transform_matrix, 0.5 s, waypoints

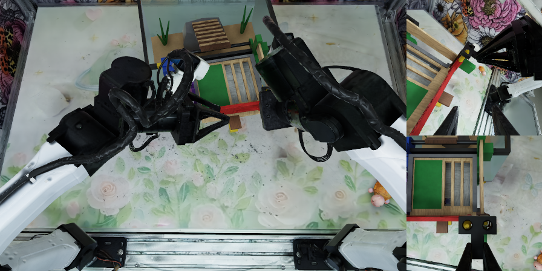R 267 -127 292, 50 7 -87, 17 -98 1, 14. L 240 -13 297, 17 -92 -36, -74 -36 57, 41. Camera -1 3 844, 34 2 -94, 1 -100 -2
right matrix: 0.851 0.174 0.496 0.267 0.158 -0.985 0.075 -0.127 0.501 0.014 -0.865 0.292; gripper: 0.014
left matrix: 0.647 -0.743 0.172 0.240 -0.167 -0.358 -0.919 -0.013 0.744 0.566 -0.355 0.297; gripper: 0.041

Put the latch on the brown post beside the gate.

right matrix: 0.848 0.175 0.500 0.268 0.152 -0.985 0.087 -0.125 0.507 0.002 -0.862 0.291; gripper: 0.000
left matrix: 0.648 -0.742 0.172 0.240 -0.167 -0.358 -0.919 -0.013 0.743 0.566 -0.356 0.297
